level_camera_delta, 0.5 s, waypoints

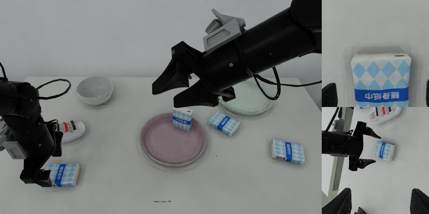R 17 250 285, -76 64 15, 65 73 22, 53. L -255 480 288, -2 100 -2, -4 1 100, 77. Camera 527, 0 70 71, 100 0 0

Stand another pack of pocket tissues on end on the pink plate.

R500500500500500500499 L498528501501500500501
